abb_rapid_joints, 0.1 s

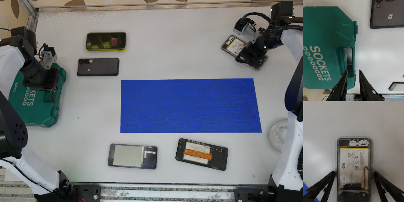R joints -6 139 112 -48 -20 -54, 528 -297 15, 27 33 -90, 78 -63 1, 92. L joints 13 110 84 -65 0 16, 345 393 83, 0 0 -100, -4 -100 0, 27. Camera -1 -5 847, 36 7 -93, 2 -100 -6
T_ROB_R: MoveAbsJ [-5.6,139.4,111.8,-47.5,-20.4,-53.8], vmax, fine, tool0;
T_ROB_R: g_MoveTo 91.9;
T_ROB_L: MoveAbsJ [13.4,109.8,84.2,-64.5,-0.3,16.2], vmax, fine, tool0;
T_ROB_L: g_MoveTo 27.1;

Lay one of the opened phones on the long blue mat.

T_ROB_R: g_MoveTo 85.4;
T_ROB_L: g_MoveTo 25.6;
